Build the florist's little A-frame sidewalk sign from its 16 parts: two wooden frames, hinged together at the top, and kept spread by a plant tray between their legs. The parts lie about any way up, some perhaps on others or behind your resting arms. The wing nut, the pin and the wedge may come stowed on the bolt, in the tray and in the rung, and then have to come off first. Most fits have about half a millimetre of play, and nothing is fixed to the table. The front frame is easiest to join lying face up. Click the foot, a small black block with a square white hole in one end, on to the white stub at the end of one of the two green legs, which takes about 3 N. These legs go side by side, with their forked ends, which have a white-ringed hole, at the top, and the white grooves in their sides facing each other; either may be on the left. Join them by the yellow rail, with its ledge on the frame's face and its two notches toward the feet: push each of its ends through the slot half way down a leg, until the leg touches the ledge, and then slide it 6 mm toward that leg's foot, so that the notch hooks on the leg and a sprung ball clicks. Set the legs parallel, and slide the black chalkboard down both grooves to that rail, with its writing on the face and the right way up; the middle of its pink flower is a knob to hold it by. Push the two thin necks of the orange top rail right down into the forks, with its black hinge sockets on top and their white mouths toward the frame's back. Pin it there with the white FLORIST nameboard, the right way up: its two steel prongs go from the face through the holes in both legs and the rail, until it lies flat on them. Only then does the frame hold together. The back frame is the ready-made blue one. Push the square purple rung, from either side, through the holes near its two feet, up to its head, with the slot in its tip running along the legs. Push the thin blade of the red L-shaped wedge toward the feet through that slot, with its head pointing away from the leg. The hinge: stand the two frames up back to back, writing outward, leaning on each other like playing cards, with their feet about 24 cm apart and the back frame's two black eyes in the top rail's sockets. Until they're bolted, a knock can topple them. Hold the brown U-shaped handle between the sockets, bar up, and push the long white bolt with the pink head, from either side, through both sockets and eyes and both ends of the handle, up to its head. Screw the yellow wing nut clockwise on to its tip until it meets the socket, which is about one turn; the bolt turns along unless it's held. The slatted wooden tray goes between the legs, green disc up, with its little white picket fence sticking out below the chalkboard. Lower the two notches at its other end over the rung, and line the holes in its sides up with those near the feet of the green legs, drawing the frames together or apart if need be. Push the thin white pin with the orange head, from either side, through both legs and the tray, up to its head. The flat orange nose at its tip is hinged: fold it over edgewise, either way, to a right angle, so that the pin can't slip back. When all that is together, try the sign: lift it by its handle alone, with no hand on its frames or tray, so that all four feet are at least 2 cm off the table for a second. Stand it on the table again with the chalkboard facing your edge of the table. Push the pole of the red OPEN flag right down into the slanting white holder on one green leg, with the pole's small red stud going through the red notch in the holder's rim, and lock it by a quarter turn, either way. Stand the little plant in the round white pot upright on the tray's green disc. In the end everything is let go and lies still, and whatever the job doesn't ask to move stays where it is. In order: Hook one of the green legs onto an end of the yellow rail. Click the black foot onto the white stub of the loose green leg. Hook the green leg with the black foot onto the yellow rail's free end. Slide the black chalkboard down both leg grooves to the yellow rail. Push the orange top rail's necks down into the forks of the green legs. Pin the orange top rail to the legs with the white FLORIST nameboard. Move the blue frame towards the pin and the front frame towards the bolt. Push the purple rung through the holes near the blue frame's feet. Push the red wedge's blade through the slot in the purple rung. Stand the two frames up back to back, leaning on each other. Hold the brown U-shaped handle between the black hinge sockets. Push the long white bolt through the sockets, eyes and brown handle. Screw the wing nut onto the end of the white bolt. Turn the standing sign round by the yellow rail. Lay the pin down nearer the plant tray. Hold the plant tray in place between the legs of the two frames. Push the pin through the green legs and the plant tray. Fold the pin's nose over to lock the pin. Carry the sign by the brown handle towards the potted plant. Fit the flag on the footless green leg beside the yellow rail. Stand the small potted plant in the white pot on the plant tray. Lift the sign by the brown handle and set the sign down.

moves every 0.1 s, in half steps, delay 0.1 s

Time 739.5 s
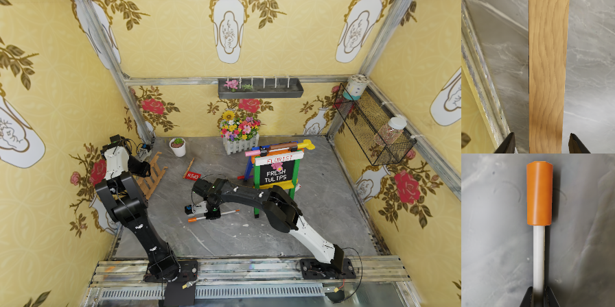C549 R469721341473596493478501598020 L393692383505597525596502473046

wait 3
R504482502
R510466503
R514452503
R514436501
R512420505
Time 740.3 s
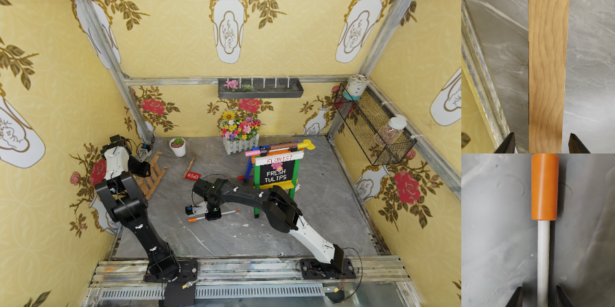C549 R471722340475596492478503598028 L393692383505597525596502473046

R513406507503498506500
R511412507505498506500
R506422505505498508500
R504436502505498508500
R502446502505498508500
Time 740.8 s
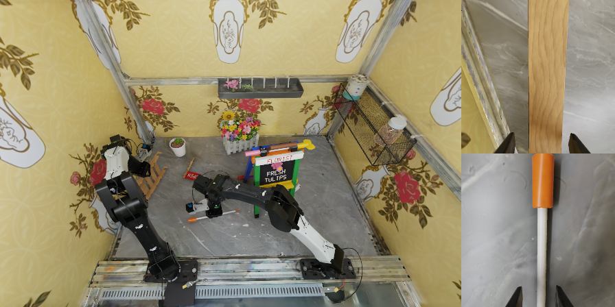C549 R472716341476597491478503598028 L393692383505597525596502473046

R502448502505498508500
R502448502505500508500
R500452502503500506500
R502470502
R502494502
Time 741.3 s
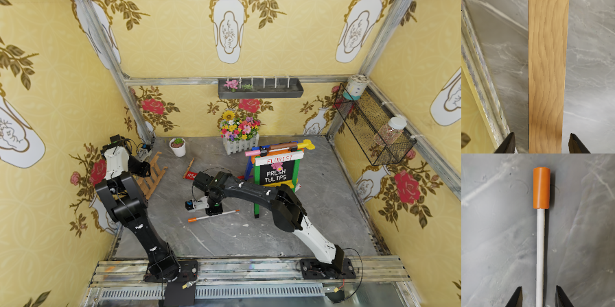C549 R472710341473596493478501597028 L393692383505597525596502473046

R502506500
R500506500
R498506498
R496506500
R496506500
R496506500
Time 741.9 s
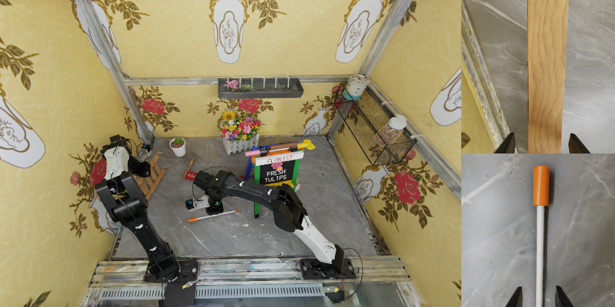C549 R473709341474596493478501598028 L393692382505597525596502473046

R498506498
R500508498
R500508498
R500508498 L500500500502500500460
R500508498 L500500500500500500460
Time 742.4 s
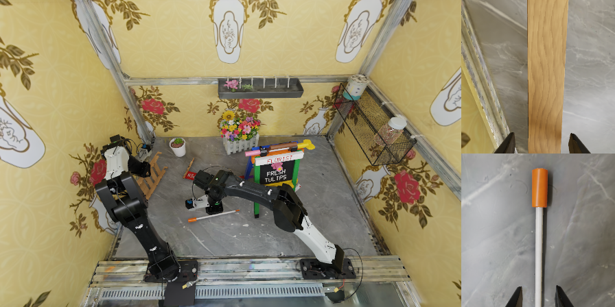C549 R472708342473596493478501598028 L394692382505597525596502473036

R500508498 L500498502502500500474
R500508498 L498498502502500500479
R500508498 L498498502502500500479
R500508498 L498498502502500500478
R500508498 L498476502
R500506500 L500454502
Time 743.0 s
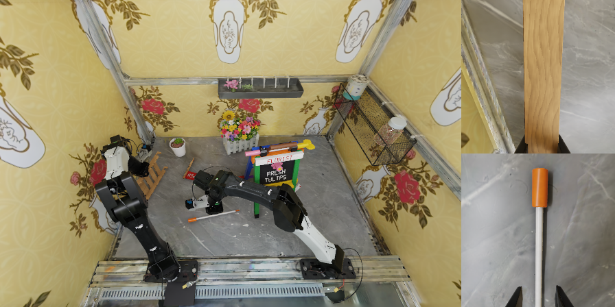C549 R472709342473596493478501598028 L394692382505597525596502473022

L500436502
L498426504
L498448502
L502474498
L504494496
